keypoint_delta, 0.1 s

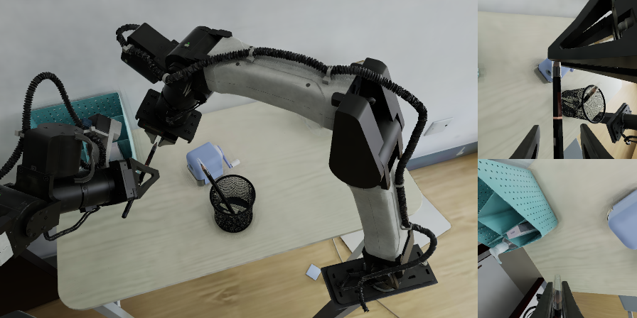R -153 568 405, -42 91 4, 88 42 -22, 9. L -168 572 325, 55 64 54, 81 -57 -14, 40. Camera 740, 0 84 54, 100 0 0

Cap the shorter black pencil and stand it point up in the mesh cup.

R504498499501499504489495509 L490493486505503488498509489
